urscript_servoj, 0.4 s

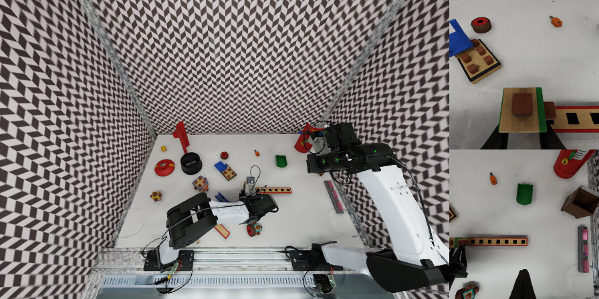R joints 8 77 94 -78 3 5, 292 -270 283, 47 1 -88, 5 -100 1, 0. L joints -68 115 68 -11 -51 -51, 289 -43 58, 83 0 -56, -1 -100 0, 32. Camera -44 66 797, 63 1 -78, 0 -100 -1
servoj([0.1423, 1.3457, 1.6365, -1.3608, 0.0592, 0.0812]) # right
rq_move(255) # right
servoj([-1.1791, 2.0069, 1.1786, -0.1959, -0.8817, -0.8965]) # left
rq_move(165) # left

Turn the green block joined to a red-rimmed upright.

servoj([-1.1803, 2.0545, 1.1764, -0.1139, -0.9256, -0.8812]) # left
rq_move(255) # left
